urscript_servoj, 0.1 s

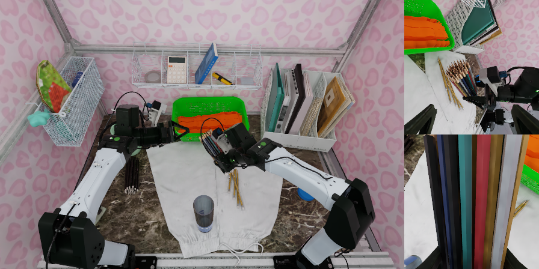R joints 39 93 79 -40 -1 1, 331 -31 176, 43 39 -81, 64 -77 -3, 55. L joints -8 80 74 -26 53 -28, 353 115 305, 38 -86 -34, -41 -48 77, 92. Camera -128 40 876, 64 0 -77, 0 -100 -1
servoj([0.6753, 1.6175, 1.3801, -0.6947, -0.0244, 0.0115]) # right
rq_move(105) # right
servoj([-0.1470, 1.4042, 1.2888, -0.4572, 0.9234, -0.4808]) # left
rq_move(3) # left

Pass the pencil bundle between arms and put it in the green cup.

servoj([0.6840, 1.5943, 1.4402, -0.5528, -0.1014, -0.0943]) # right
rq_move(216) # right
rq_move(1) # left
